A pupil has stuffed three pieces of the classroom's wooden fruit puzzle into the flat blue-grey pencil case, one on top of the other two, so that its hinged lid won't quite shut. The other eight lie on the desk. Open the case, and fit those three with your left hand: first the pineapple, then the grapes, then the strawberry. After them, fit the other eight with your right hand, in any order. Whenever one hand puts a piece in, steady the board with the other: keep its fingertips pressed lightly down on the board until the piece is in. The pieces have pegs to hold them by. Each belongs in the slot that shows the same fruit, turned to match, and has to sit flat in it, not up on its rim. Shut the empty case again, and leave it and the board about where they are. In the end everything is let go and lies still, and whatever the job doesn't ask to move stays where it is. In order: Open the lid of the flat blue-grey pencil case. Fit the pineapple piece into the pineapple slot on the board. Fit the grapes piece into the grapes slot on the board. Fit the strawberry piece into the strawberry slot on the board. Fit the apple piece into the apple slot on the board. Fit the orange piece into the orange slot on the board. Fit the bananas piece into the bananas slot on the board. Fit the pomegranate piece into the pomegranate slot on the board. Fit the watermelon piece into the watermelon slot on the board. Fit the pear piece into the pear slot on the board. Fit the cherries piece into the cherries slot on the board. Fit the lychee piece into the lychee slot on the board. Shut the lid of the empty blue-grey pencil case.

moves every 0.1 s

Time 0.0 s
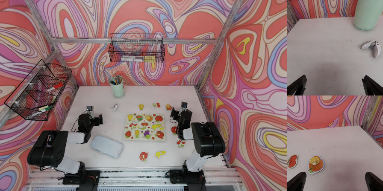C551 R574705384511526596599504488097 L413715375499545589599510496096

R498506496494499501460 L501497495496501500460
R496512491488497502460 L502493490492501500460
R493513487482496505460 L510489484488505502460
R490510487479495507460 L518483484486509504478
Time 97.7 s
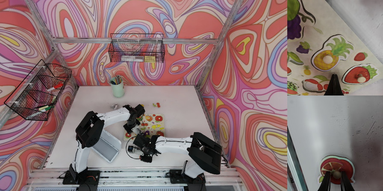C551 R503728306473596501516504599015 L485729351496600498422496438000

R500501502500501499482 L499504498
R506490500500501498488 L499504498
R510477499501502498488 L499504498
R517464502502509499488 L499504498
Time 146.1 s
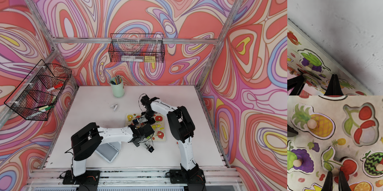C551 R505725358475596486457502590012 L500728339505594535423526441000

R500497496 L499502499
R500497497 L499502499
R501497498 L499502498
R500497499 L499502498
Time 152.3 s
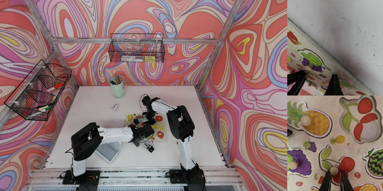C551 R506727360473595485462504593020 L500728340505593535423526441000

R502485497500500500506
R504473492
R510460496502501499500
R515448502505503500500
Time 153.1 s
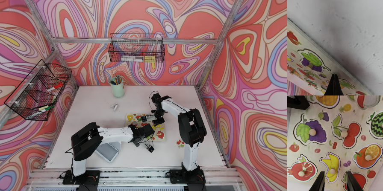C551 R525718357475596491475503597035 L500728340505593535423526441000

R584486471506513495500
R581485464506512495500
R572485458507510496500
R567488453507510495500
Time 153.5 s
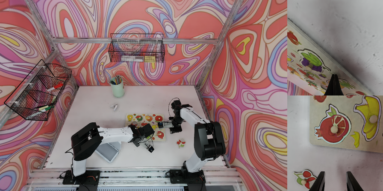C551 R553718343480598495493504600035 L500728340505593535423526441000

R553496455506509496500
R542503460504508496500
R525512474503504497500
R515519484502502498500
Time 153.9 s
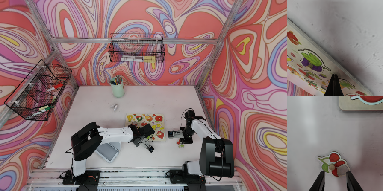C551 R566723328483598495505506600035 L500728340505593535423526441000

R507515495503499499500
R503510501504499500500
R501502506505499500500
R500497507504499500500
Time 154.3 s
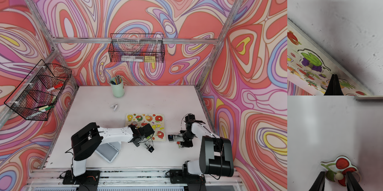C551 R567728325484599494505506600035 L500728340505593535423526441000

R500494506504499500500
R500493506504499500500
R500493506504499500500
R500493506504499500500
R500493506504499500500
R500493505503499500500
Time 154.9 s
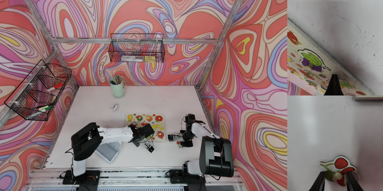C551 R567728326484599496504505600035 L500728340505593535423526441000

R500494504
R500496503
R500497502
R500498500
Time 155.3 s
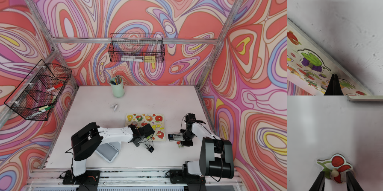C551 R567727327484599498504503600035 L500728340505593535423526441000

hold
hold
hold
hold
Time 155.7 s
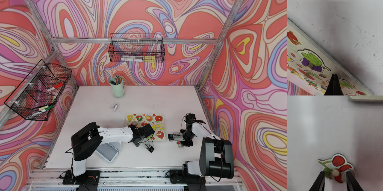C551 R567727327484599497504503600035 L500728340505593535423526441000

hold
hold
hold
R499501501500500500490
R500502502500500500490
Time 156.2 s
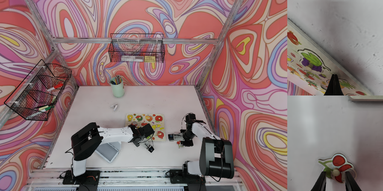C551 R567727327484599497504504600028 L500728340505593535423526441000

R499507498497500500489
R499511496494500501494
R499511496494500501494
R499508498496500500500
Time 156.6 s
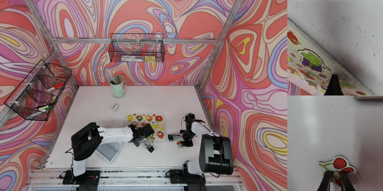C551 R567728326484598493504508600019 L500728340505593535423526441000

R500503501500500500481
R500501501501500500482
R499492495500500500489
R498482491499500500489
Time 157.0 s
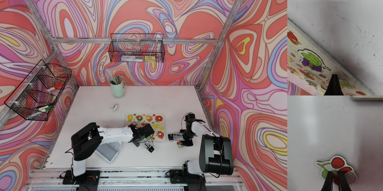C551 R567727326484598494504506600012 L500728340505593535423526441000

R496472500501500500489
R493468512502499500490
R484478527500498500490
R474490535499497501490
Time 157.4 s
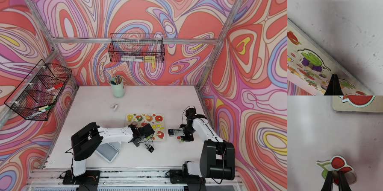C551 R565717333484599500501500600012 L500728340505593535423526441000

R460502543495497501490
R452506548495498501490
R439505553496498501490
R432503553497499500490
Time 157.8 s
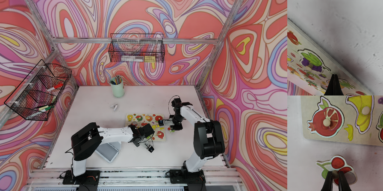C551 R549717351484599496493503600012 L500728340505593535423526441000

R423504542497500500490
R419505532496501500490
R415506517495501500490
R412507508495501499490
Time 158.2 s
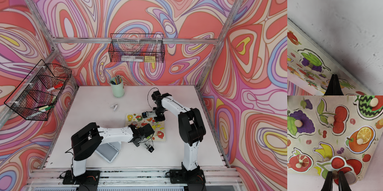C551 R522716364484599496487502599012 L500728340505593535423526441000

R412508497496501499490
R413509489496501499490
R425511485497501500490
R435513486498501500490
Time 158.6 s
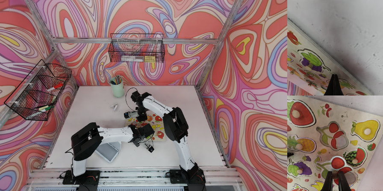C551 R493715363482598496482501598012 L500728340505593535423526441000

R456522488498502500490
R470529490498502499490
R486531493497503498490
R493530496497502498490
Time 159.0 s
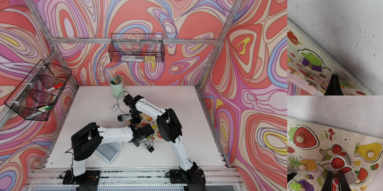C551 R485719360483598494483503598012 L500728340505593535423526441000

R495524497
R496520497
R497518496
R497518496
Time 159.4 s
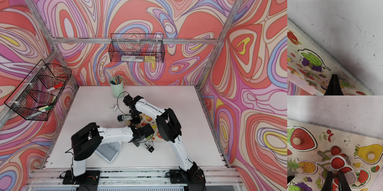C551 R485720360482598494483503599012 L500728340505593535423526441000

R497518496
R498517496
R498511496
R498504498
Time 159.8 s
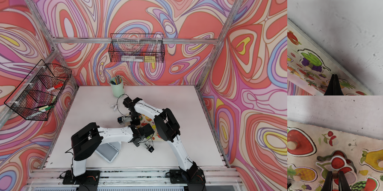C551 R485725359484598492484505599012 L500728340505593535423526441000

R498498500
R499498500
R500498500
R500498500
R500498500
R500498500
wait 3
R500498500
R499498501
R499498501
R499498501
hold
R499498501
R499498501
R499498501
R498500501
R497501501
R497502501
R498503501
R499506500
R500509499499500499490
R500511498
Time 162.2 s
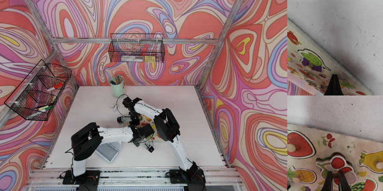C551 R484725359483598493484504599012 L500728340505593535423526441000

R501512498
R501512498
R501512497
R502512497498500498490
R502512497498500498490
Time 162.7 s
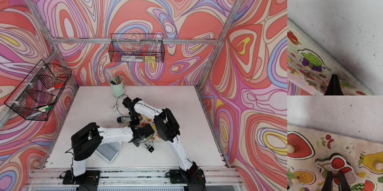C551 R483726360483598493484504599012 L500728340505593535423526441000

R502511497498500498490
R502508497
R502504497
R502504498
R500495499500500500490
R498487500502500502490
R499492500501500501514
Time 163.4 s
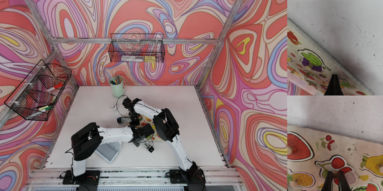C551 R484727359484598493484505599012 L500728340505593535423526441000

R500497499500500500500
R500497497
R501497495499500499488
R501498495499501499488
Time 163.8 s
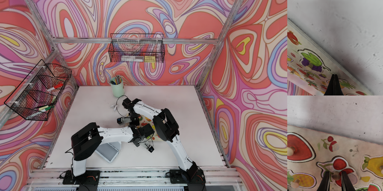C551 R483727359484598492483505598017 L500728340505593535423526441000

R502497496499501499493
R502497500500501500500
R503497503
R503501503
R504506502499501499500
R504506502
R505505501
R505505501
R505505501
R505505501
R505505501
R504505501
R503505500
R503504500
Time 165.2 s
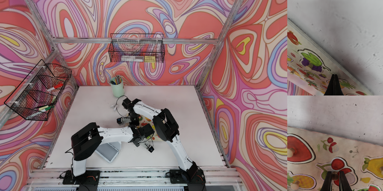C551 R483727359484598492484505599013 L500728340505593535423526441000

R501500501500500500510
R499495501501500501510
R502472497502500502506
R506449493503500502500
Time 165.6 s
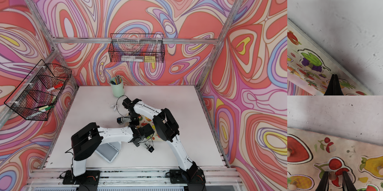C551 R483727359483598493484505599023 L500728340505593535423526441000

R511428496504501504500
R514409501507502506500
R527418508507504506513 L493487495498500502500
R543439510505505503513 L486473491497500504500
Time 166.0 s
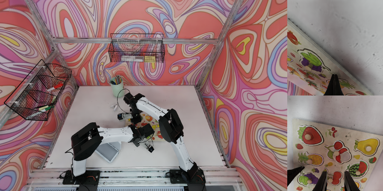C551 R488711359481598495486503599032 L499728339504594535423525441000

R548472506500505499507 L478453480494499506500
R543498501496503496500 L473433471491499505500
R524500497497500497500 L469414463489495499540
R509492497 L465406455487493494540
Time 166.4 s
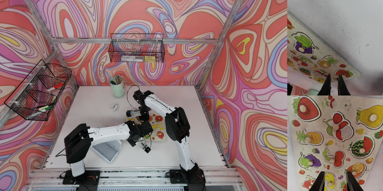C551 R501712361485598491493509599035 L491714333496596526424514437026

R501486499503498501500 L446426458484489494540
R500486499503498501500 L429449464482487496523
R500486499503498501500 L421475480480486499516
R500487499503499501500 L418491495479485501505
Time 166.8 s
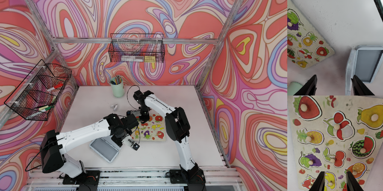C551 R501712360485598490492509599035 L470701326495599510436504424060

R500487500503499502500 L439496501483490499500
R500488500503499502500 L459496502488496497500
R500490500 L482492497494502495500
R500496500 L496489494498505494500
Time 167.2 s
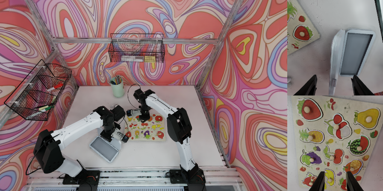C551 R501708361483598493491506599035 L455703329492600496445492417060

L501489492499506495500
R500503500 L501489493500505495500
R500503500 L501488494501504495500
R500503500 L501489494501503495500
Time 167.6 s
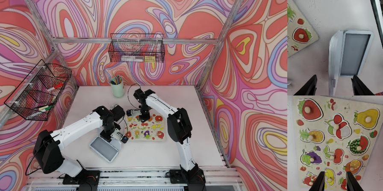C551 R501708361483598493491505599035 L456702328493600495443492418060

R500503500 L501490495501502496500
R500503500 L501493497
R500503500 L500497498
R500503500
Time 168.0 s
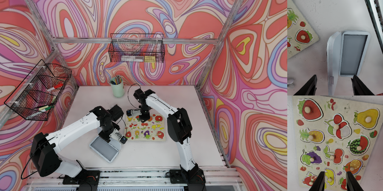C551 R501708361483598493491505599035 L456700327496600496441494419060

R500503500
R500503500
R500503500
R500503500
R500502500
hold
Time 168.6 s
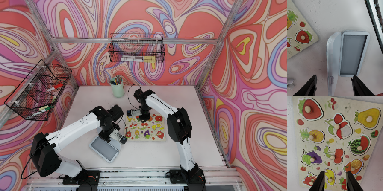C551 R501708360484598493491506599035 L456700326496600495441494419060

hold
hold
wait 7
L501504501
L501509501499500501500
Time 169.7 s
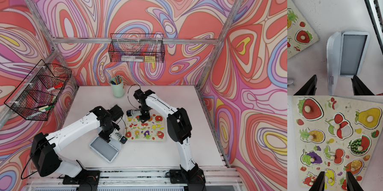C551 R501709360484598492491506599035 L456700327496600496441494419060

L502517500498501501500
L502525499497501502500
L502529498496501503487
L502528498495501504487
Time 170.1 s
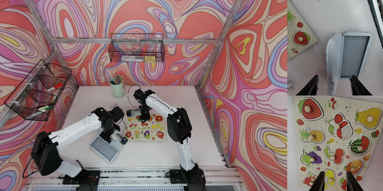C551 R501709360484598492491506599035 L456704327495600495441493419052

L502521498497501503478
L502516498497501502485
L499512495496501502484
L497511493495501504491
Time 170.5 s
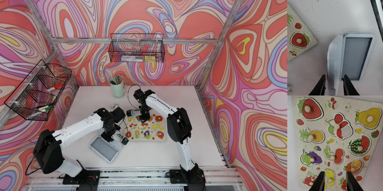C551 R501709360484598492491506599035 L457706327495600494441492420029

L494510489492501505489
L492509486490501507493
L491507485489501507490
L491506486490500507493
